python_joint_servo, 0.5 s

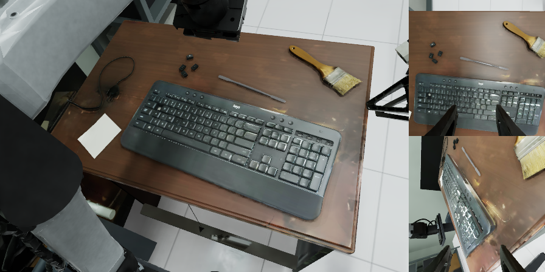R joints -3 138 112 -80 -57 -39, 421 -110 93, -12 84 -53, 39 -45 -81, 57. L joints -9 105 104 -67 -4 -11, 422 171 218, 38 1 -93, 4 -100 1, 47. Camera 72 9 570, 39 31 -87, 35 -92 -17
right.servo_j([-0.045, 2.413, 1.950, -1.402, -0.986, -0.672])
right.gripper.move(0.057)
left.servo_j([-0.163, 1.838, 1.818, -1.170, -0.072, -0.196])
left.gripper.move(0.047)

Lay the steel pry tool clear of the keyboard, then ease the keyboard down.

right.servo_j([-0.045, 2.407, 1.946, -1.459, -1.016, -0.643])
right.gripper.move(0.058)
left.servo_j([-0.163, 1.838, 1.818, -1.171, -0.072, -0.196])
left.gripper.move(0.048)
